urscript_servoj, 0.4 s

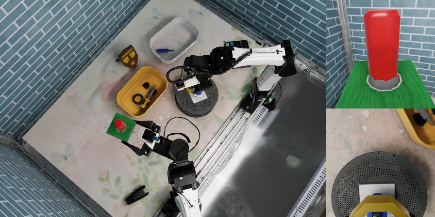R joints 40 87 84 -68 -6 -20, 244 -79 201, 18 29 -94, 87 -49 1, 50. L joints -38 49 63 -14 -52 -2, 276 254 436, 97 24 0, 24 -97 2, 72. Camera 72 344 1417, 17 -21 -96, -79 -62 0
servoj([0.6984, 1.5164, 1.4587, -1.1846, -0.0984, -0.3466]) # right
rq_move(120) # right
servoj([-0.6616, 0.8605, 1.0992, -0.2477, -0.9156, -0.0316]) # left
rq_move(59) # left

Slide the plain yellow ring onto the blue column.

servoj([0.6593, 1.3639, 1.2430, -1.1147, -0.1184, -0.3717]) # right
rq_move(239) # right
rq_move(171) # left
